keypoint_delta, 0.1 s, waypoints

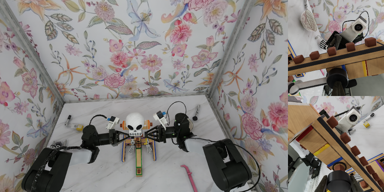R 0 684 390, -100 7 -5, 0 62 78, 31. L -96 689 385, 99 0 13, 4 -96 -26, 0. Camera 866, -2 72 70, 100 2 0

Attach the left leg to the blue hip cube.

R494503499500520525500481476 L500500500501500500501500500
